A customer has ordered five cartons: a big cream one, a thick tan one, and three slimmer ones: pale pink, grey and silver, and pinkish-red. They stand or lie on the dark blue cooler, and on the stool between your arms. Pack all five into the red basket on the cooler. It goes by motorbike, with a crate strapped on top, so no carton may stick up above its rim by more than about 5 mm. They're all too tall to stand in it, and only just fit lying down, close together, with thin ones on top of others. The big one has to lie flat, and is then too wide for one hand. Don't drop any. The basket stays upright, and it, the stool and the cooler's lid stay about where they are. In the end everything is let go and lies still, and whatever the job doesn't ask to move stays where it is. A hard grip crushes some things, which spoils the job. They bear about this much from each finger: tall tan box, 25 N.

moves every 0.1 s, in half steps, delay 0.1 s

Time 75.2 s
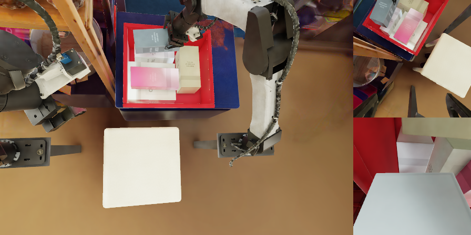C577 R522671347460592494512499401064 L466613277541587526553500415093

R495476505
R495478505
R495480505
R495482505
R495484503
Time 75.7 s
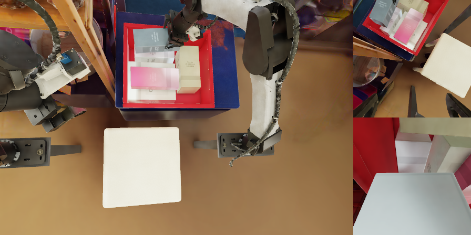C577 R522670347460592494511498401064 L466613277541587526553500415093

R495486503
R497490503
hold
hold
hold
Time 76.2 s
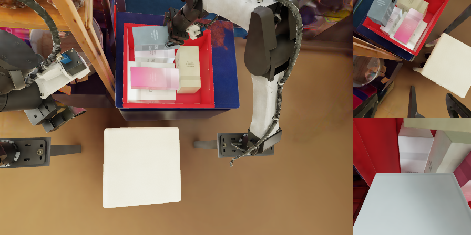C577 R522668348459591495511500401065 L466613277541587526553500415093

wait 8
R495526505503502505500
R489548512506504511500
R492572507504504509500
R498588500499504506500
R503594495
R509596488492502498500
